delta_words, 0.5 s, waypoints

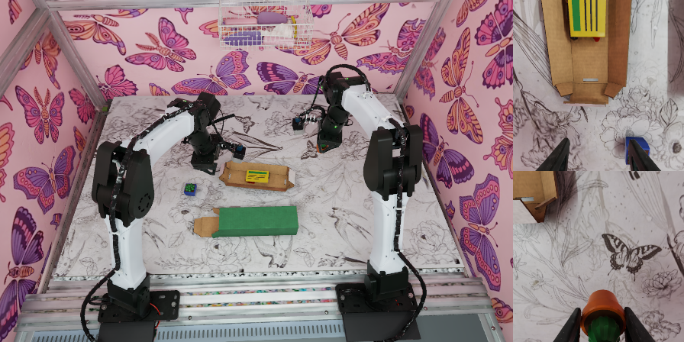R 207 781 604, -12 99 4, 15 -2 99, 36. L -131 784 532, 16 99 5, -13 7 -99, 52. Camera 877, 0 84 54, 100 0 0

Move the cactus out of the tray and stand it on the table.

R right 12 down 55 away 4 tipnear 1 ccw 2 tipleft 1 close 11 L right 55 down 13 away 35 tipnear 1 ccw 1 tipright 1 open 1
